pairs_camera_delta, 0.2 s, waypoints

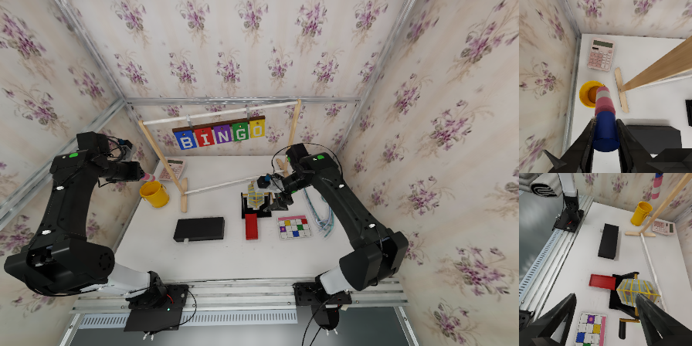R 17 91 596, -75 48 45, -22 -83 52, 79. L -480 4 665, -7 11 99, 100 -6 8, 28. Camera 791, 1 -64 -77

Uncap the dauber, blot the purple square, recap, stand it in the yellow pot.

R: rotation rx=-0.1 ry=+0.1 rz=+0.0 grip=+1 | L: position x=-27 y=+4 z=+5 rotation rx=-7.6 ry=-5.7 rz=-10.9 grip=-11
